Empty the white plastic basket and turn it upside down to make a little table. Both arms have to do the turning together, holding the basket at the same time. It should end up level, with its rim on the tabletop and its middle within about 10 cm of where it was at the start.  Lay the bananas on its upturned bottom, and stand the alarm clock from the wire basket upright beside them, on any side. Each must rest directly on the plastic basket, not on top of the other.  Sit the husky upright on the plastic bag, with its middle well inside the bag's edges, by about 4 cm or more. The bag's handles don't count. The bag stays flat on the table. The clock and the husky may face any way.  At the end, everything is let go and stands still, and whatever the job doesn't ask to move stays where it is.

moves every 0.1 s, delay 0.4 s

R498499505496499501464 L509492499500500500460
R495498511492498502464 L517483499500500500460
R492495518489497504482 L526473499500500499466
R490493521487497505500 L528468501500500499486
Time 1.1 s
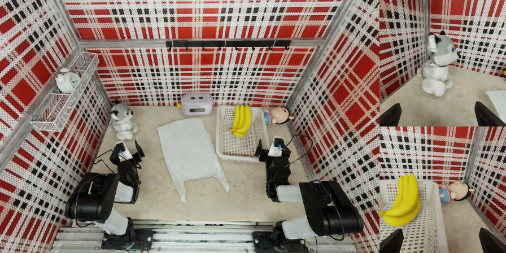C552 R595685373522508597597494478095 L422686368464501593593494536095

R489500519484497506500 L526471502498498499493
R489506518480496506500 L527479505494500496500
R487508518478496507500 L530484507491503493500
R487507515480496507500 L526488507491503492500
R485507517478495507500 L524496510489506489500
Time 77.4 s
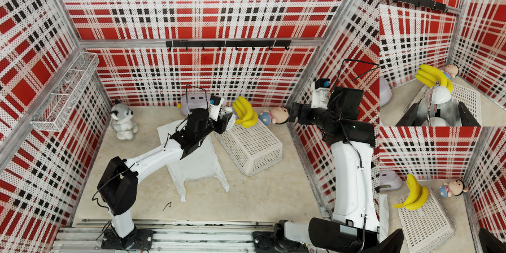C552 R604628371506556583600500492094 L538646381569513571572485432052

L538520497499507499490
L545520498499508499490
L536519497499507499490
L537523496498508500490
L538524497498508500490
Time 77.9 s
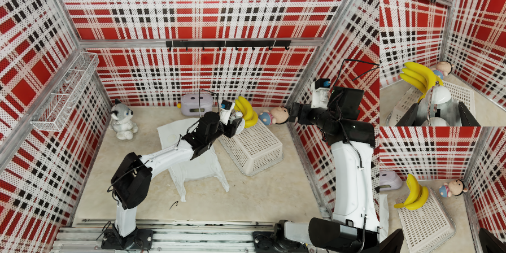C552 R604628371506556583600500492094 L551651381574513566567484428052

L545524498499509499490
L535523496498507500490
L534529494498507501490
L535532496498507501490
L533529499498506500490
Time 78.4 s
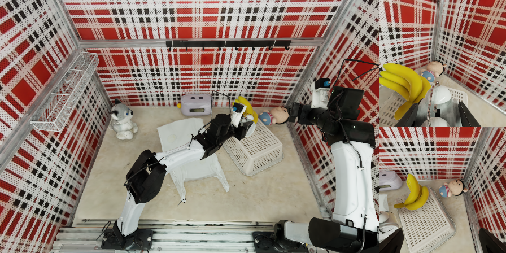C552 R604628371506556583600500492094 L564656381579512560561483423052

L527536500498505501490
L520539500498504501490
L516535501499503500490
L514527501
L512522500
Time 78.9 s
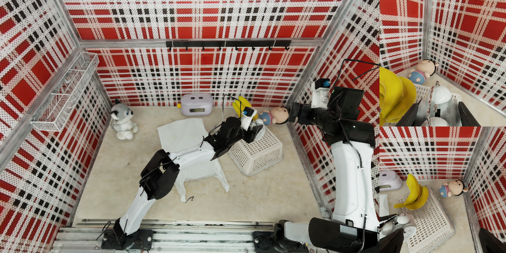C552 R604628371506556583600500492094 L575665380583514555556483419052

L511517499
L510516499
L509517499
L509521498
L508523498
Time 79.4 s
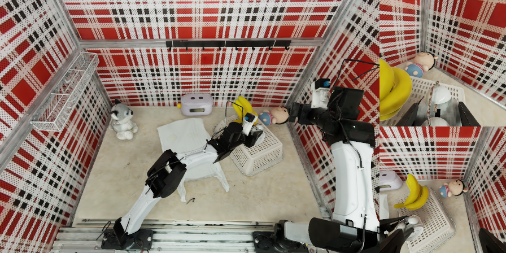C552 R604628371506556583600500492094 L577673381583515554556482419052

L508525497
L507525497
L507524496498502501490
L506524496498502502490
L506524496498502502490
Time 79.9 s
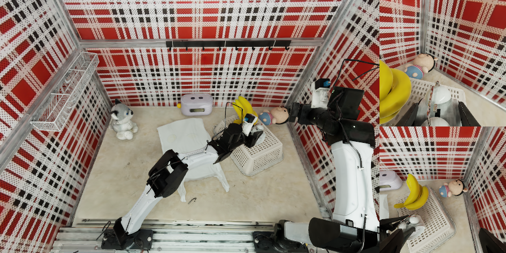C552 R604628371506556583600500492094 L578674382583512554556482419052

L506525496498502502490
L506525496497502503490
L506525496497502503490
L506526496497502503490
L506526496497502503490
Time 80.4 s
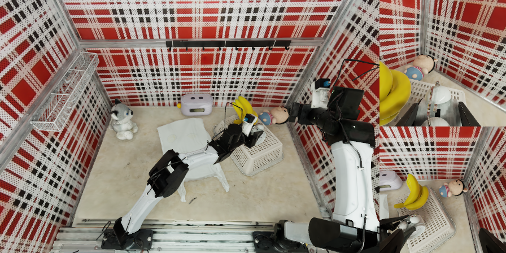C552 R604628371506556583600500492095 L578674382583511554555482419052

L506526496497502503490
L506526496497502503490
L506526496497502503490
L505523496497502503490
L504515497
L502507498
L501507499
L501507499
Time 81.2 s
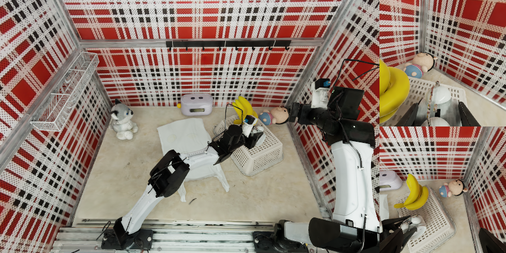C552 R604628371506556583600500492095 L579678381584513553555482418052

L501507499
L501507499
L501507499
L501507499
L501506499
L501506499
L500506499
L500506499
L500506499
L501506499
L501506499
L500506499
L500506499
L501506499
L500506499499500501522
L500506499499500501522
L500507499499500501520
L500505500
L489500495
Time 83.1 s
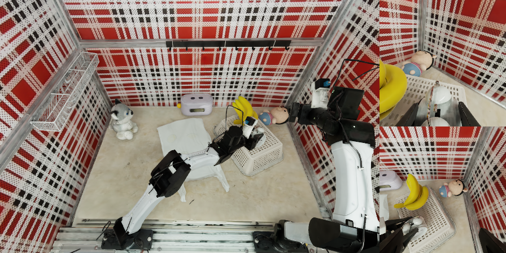C552 R604628371506556583600500492095 L579678381584513553554482418053

L480496490
L468490484
L461467481502499498500
L471447488506499494500
L470437490508497492521
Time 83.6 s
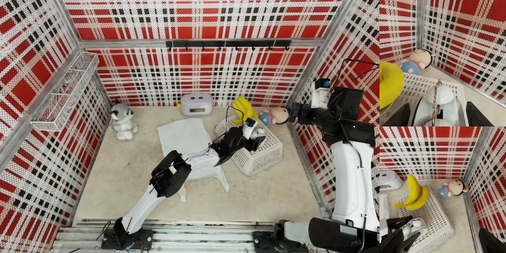C552 R604628371506556583600500492095 L578685379584517552554481418073

L464446492507495494521
L464465493504495497512
L459469498504492499500
L454469502505489500500
L447470502504487501500
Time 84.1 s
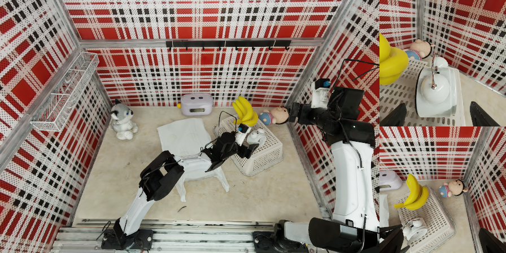C552 R604628371506556583600500492095 L568681370584518550553481418093

L444466504505486501500
L443466504506485501500
L442472503505485503500
L442477502504485504500
L442480502504485505500
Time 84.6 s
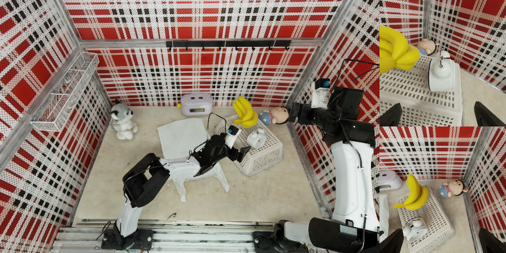C552 R604628371506556583600500492095 L555676366581520556559482421094

L442482501504485506500
L441484501503485507500
L440486500503485507500
L440487499502485507500
L440489498502485507500
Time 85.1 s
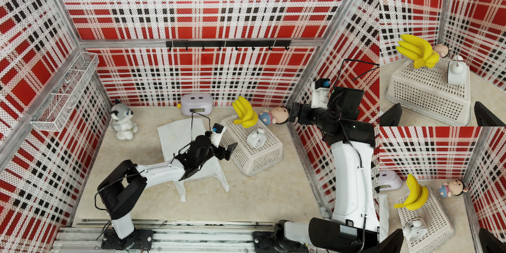C552 R604628371506556583600500492095 L537668365572519566569485429094

L440490498502485508500
L441492498501485508500
L440495498501485508500
L439497498501485509500
L439500498500486509500
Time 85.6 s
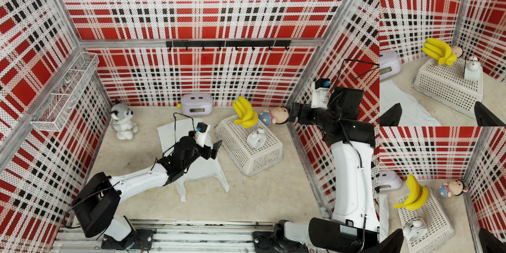C552 R604628371506556583600500492095 L519662363562520576578489439094

L439501499500486509500
L440503500500486509500
L441505500500486509500
L442508501500487509500
L442509502500487509500
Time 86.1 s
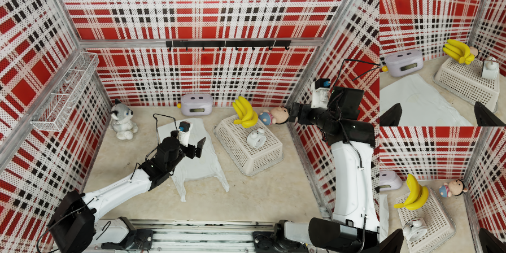C552 R604628371506556583600500492095 L500658363550522584587493450094

L443510502500488509500
L445511503500488509500
L448512503500489508500
L450513503500491508500
L451514504500491507500
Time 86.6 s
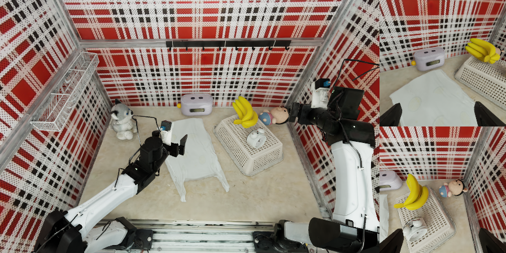C552 R604628371506556583600500492095 L480659366534524591594499465094

L453512505501492507500
L455510506502492506500
L456508508503493506500
L456510509503493506500
L458512509503493506500
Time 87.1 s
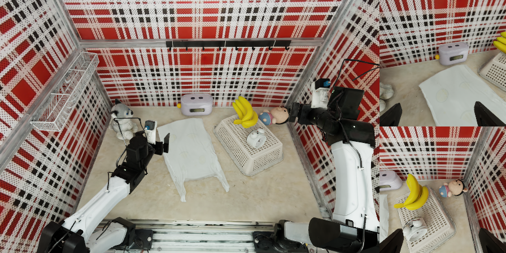C552 R604628371506556583600500492095 L461665370519527594598504479094

L458512509503493507500
L458510509503493507500
L457508510504493507500
L457507510504492506500
L457508509504492507500
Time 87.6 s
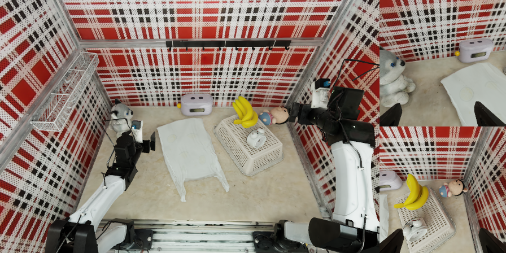C552 R604628371506556583600500492095 L444670375507528596599508490094

L458507509504492507500
L458507509504492507500
L457507510505492507500
L458506511505493507500
L462508515508493507500
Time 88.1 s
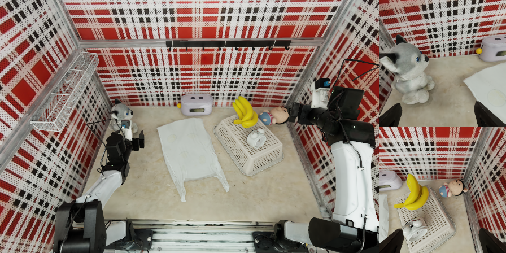C552 R604628371506556583600500492095 L427676381495527596599513501094

L468507518511494507500
L475501517512496507500
L480495515514497507500
L484488514515497507500
L488488514515498507500
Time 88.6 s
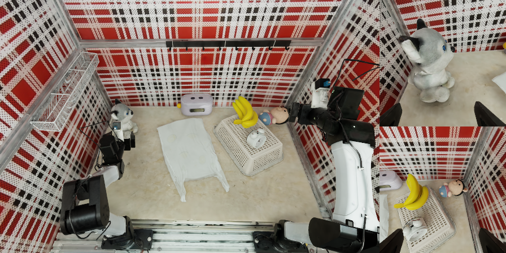C552 R604628371506556583600500492095 L413687386486527595598516510094

L489489511513498506500
L489488509512498506500
L490485506510498505500
L491486505509498505500
L491488504508498505500
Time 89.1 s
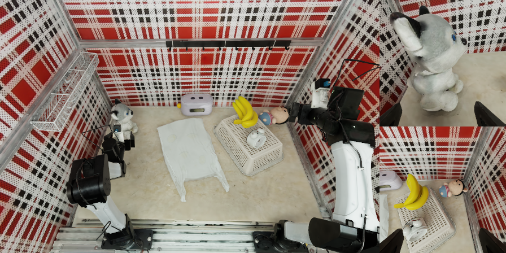C552 R604628371506556583600500492095 L409694392484519597598518513094

L491493504507497504500
L491496504506497504500
L491494503505497504500
L492491501505497504500
L492489500504497504500
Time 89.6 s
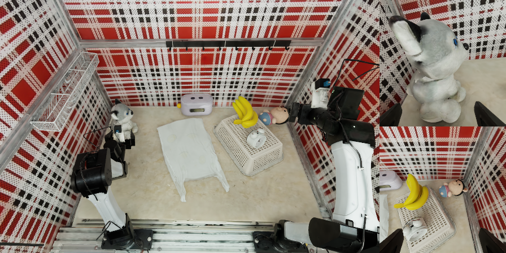C552 R604628371506556583600500492095 L409694395484511598597519514094

L492490499503497503500
L492492499502497503500
L492493499501497503500
L492494499501497503500
L492494498501497503500
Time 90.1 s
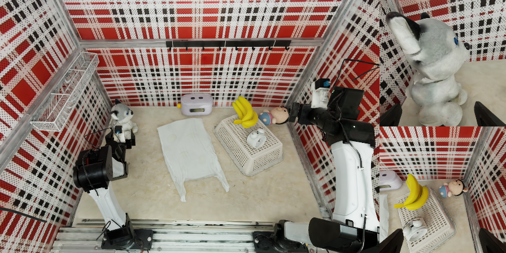C552 R604628371506556583600500492095 L408695396484507598597519515094

L492494498501497503500
L493495498501497503500
L492494498501497503500
L492495498501497503500
L492495498501497503500
L492495498501497503500
L493495498501497503500
L493495498501497503500
L493496498501497502500
L493496498501497502500
L493496498500497502500
L493497498
L493497498
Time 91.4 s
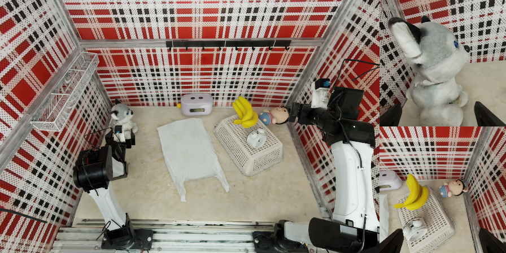C552 R604628371506556583600500492095 L408694396484506598597520515094

L493497498
L493497498
L493497498
L493497498
L493497498
L495497498
L497497499
L498497499
L499497499
L496498510503500500500
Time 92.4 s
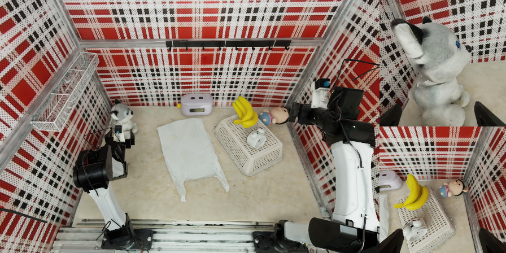C552 R604628371506556583600500492095 L407694396482506598596521516094

L493498520506500501500
L491499530509500501500
L490502533510500501500
L491499531509500501500
L492496529509500501500
L494494526507500501500
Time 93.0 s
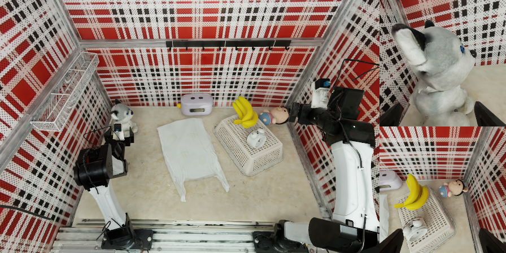C552 R604628371506556583600500492095 L406693401482502598596522517094

L495497525506500500500
L496501522503500500500
L497504521502500499500
L499505513
L501506507
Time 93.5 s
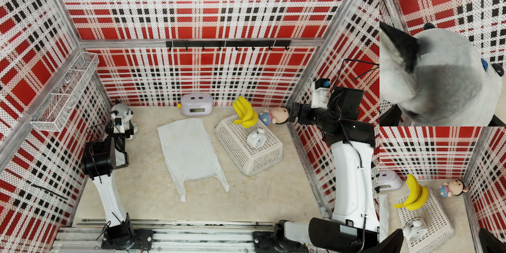C552 R604628371506556583600500492095 L402693414482491598595522520094

L503507502498500498460
L503507502499500498460
L503507502499500498460
L503507502499501498460
L503507502499501498460
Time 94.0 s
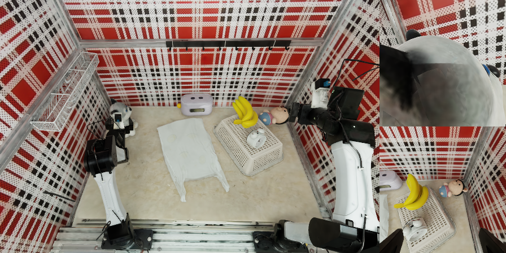C552 R604628371506556583600500492095 L401692419482488598595523521084

L503506502499501498460
L504506502
L504506502
L504494502
L505481501
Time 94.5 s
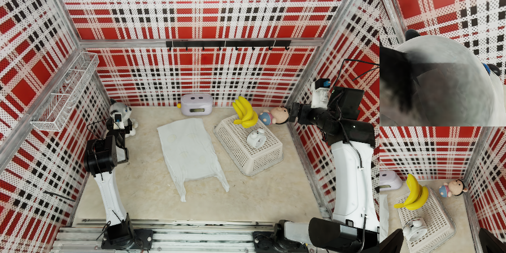C552 R604628371506556583600500492095 L400692419481488598595523521082

L508460500
L510439499
L517422497
L525416495503501499490
L540428494502503499490
L549442493501505499490
L551463492500507499490
L549477490500508499490
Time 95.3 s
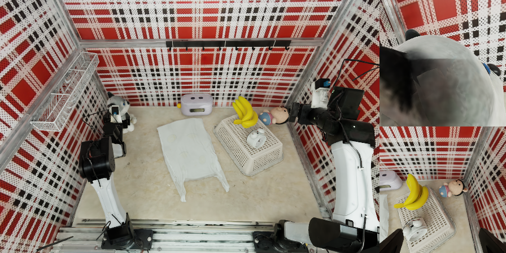C552 R604628371506556583600500492095 L403674419481490598595522521082

L546486487500508499490
L545490486501508500490
L547486485502509500490
L548480485504510500490
L533477487505507500490
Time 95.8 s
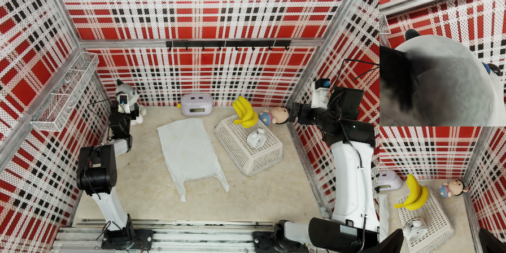C552 R604628371506556583600500492095 L422662417491491599597522511082

L532477487506507500490
L536479486506507500490
L544481484505509500490
L536478486506507500490
L536475486507508499490
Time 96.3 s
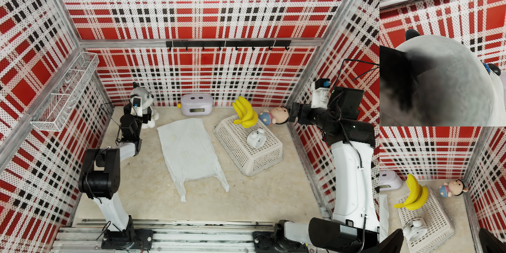C552 R604628371506556583600500492095 L438663414502494600598522499082

L536476486507508499490
L541477484506509499490
L533477486506507499490
L535476485507508499490
L535477485506508499490
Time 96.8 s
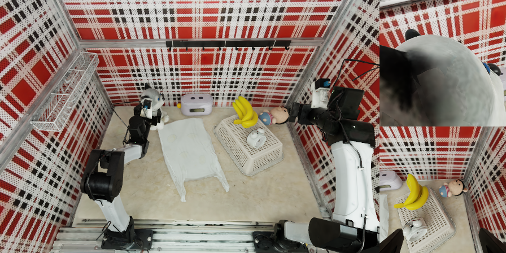C552 R604628371506556583600500492095 L451663412511495599597522490082

L541478484506509499490
L532478485506507499490
L535478485506507498490
L535479486506507498490
L541480485506509498490
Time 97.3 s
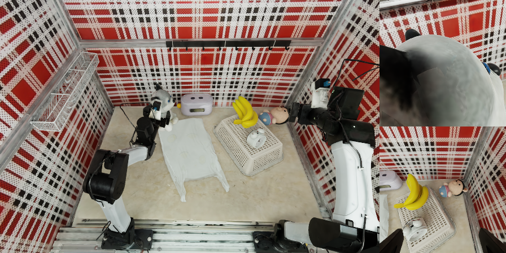C552 R604628371506556583600500492095 L466663409522494597595522480082

L544488486506509498490
L544495487507509498490
L539501490507507498490
L531513493506505498490
L526519494506504497490
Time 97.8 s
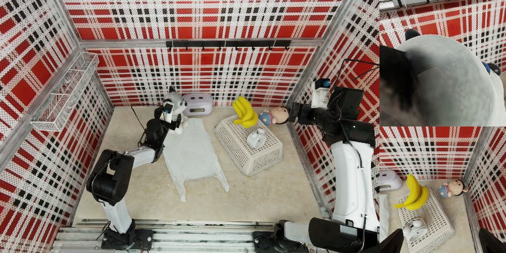C552 R604628371506556583600500492095 L481663404532494594593523470082

L519516495507502497490
L513515495507501497490
L509511494507500497490
L507507494508500496490
L506505494507500496490
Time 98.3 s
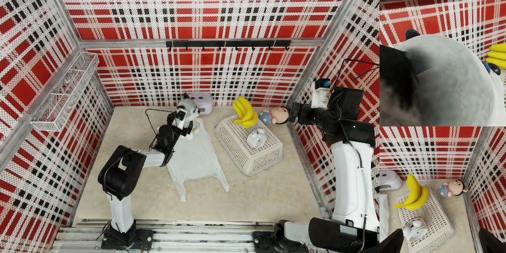C552 R604628371506556583600500492095 L494673403540494591590523462082

L506502494506500496490
L505499494506501497490
L504497494506501497490
L504498494505501497490
L505500494505501498490
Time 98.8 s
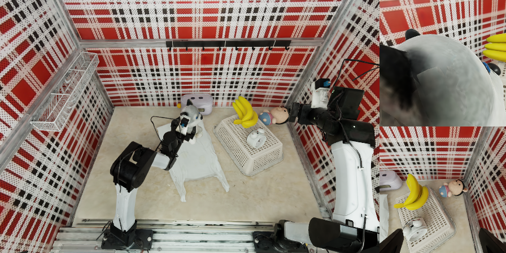C552 R604628371506556583600500492095 L497682403540493591590523463082

L505501494504501498490
L505502494504501498490
L504498494504501498490
L504495494504500498490
L504493494504500498490
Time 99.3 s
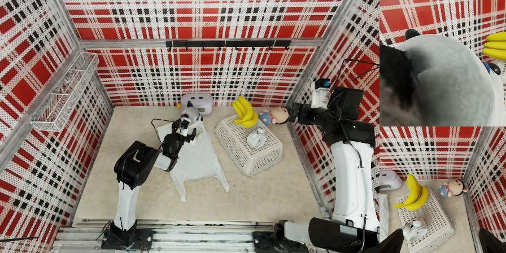C552 R604628371506556583600500492095 L497684402540491591590524463081

L503493494504501497490
L503493495504501498490
L503494495503501498490
L503495495503501498490
L503495495503501498490
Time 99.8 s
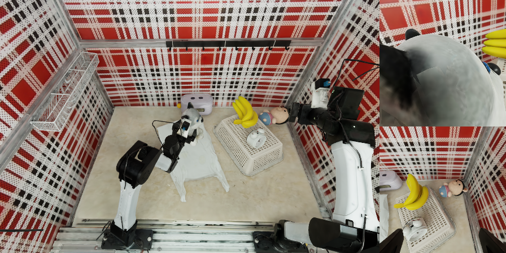C552 R604628371506556583600500492095 L498685402540490591590524463081

L503495495503501498490
L503495495503501498490
L503495495503501498490
L503496495502501498490
L502498496
L501499498
hold
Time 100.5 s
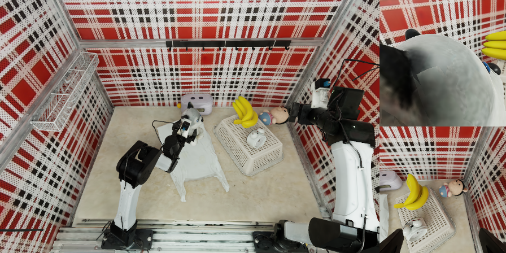C552 R604628371506556583600500492095 L498684402540488591590523464081

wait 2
L499506499498500503490
L499512499496500507490
L499518499494500511490
L499522500492500514490
L499523501492500512490
L499521501492501509490
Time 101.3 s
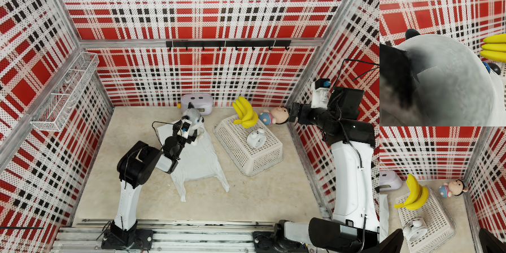C552 R604628371506556583600500492095 L498685401540488591590524463081

L500519500493501506490
L500520500493501505490
L501519499494501505514
L501519499494501504500
L501519499494501504507
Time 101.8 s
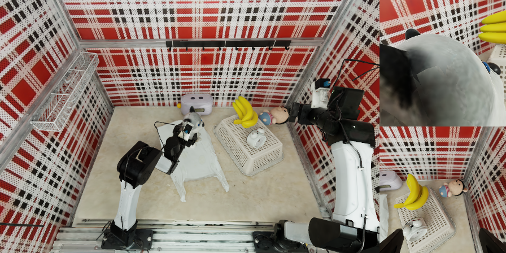C552 R604628371506556583600500492095 L498692401541498591587531462081

L500519500494501504500
L500518500494501504504
L501518499494501504505
L501518499494501504500
L501517499494501504500
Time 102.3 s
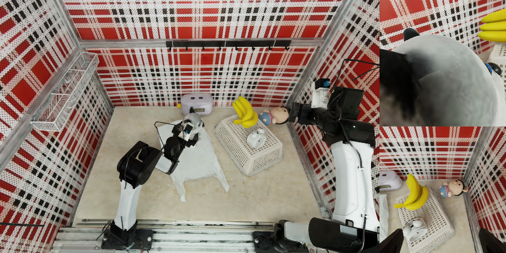C552 R604628371506556583600500492095 L498692401541499591587531461090

L496517490492501505500
L492516480491501505500
L487513471490500505500
L485504467491500505500
L485493467492500503500
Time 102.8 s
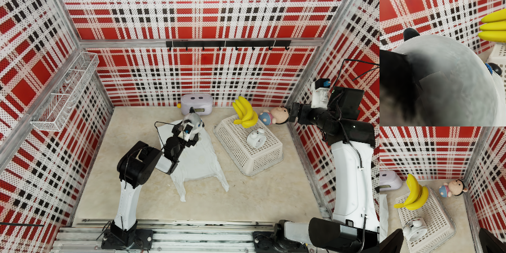C552 R604628371506556583600500492095 L498692400541499591587531461094

L486488467493500502500
L485479467490499498500
L484474465487498495500
L483465465483497491500
L482462464480497489500
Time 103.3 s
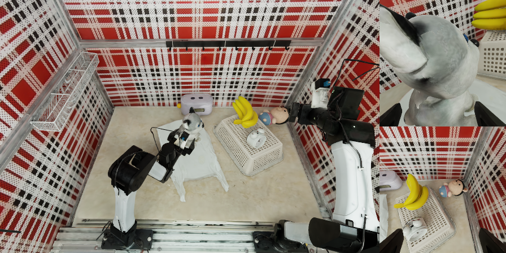C552 R604628371506556583600500492095 L492693387542508591585532458094

L482469465477497489500
L482480465474497490500
L486497473474497494500
L490505480477498496500
L494514488482498499500
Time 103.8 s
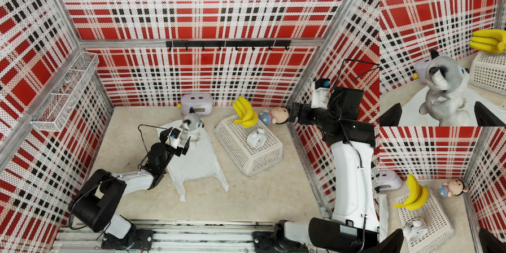C552 R604628371506556583600500492095 L486669374542507591589516458094

L496517492486499501500
L497512495491499502500
L498505497494499501500
L498501497496499500500
L498499498497499500500
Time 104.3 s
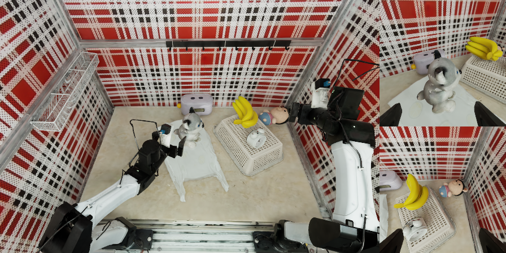C552 R604628371506556583600500492095 L483666367541521589591502458094

L498498498
L498498498
L498498498
L498498498
L498498498
